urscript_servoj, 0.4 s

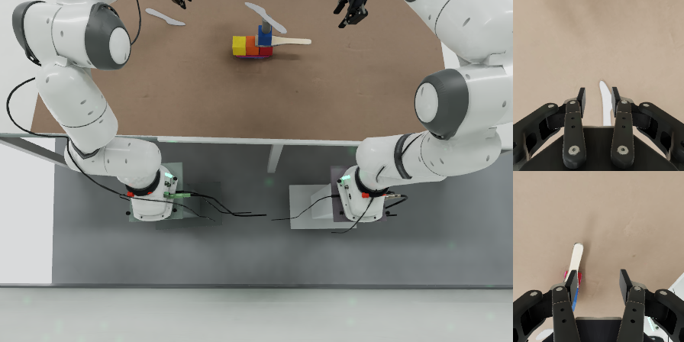R joints -9 -11 16 -123 22 110 76, 477 -260 229, -7 30 -95, -97 -24 0, 52. L joints -7 17 -11 -101 6 118 103, 623 271 131, 0 5 -100, -87 50 3, 36. Camera -216 12 1028, 22 -1 -97, 1 -100 1
servoj([-0.1497, -0.1862, 0.2762, -2.1462, 0.3844, 1.9120, 1.3190]) # right
rq_move(103) # right
servoj([-0.1309, 0.2951, -0.1887, -1.7604, 0.1102, 2.0574, 1.7894]) # left
rq_move(149) # left

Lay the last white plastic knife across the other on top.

rq_move(104) # right
servoj([-0.0527, 0.3440, -0.1564, -1.7909, 0.0553, 2.1536, 1.8919]) # left
rq_move(150) # left
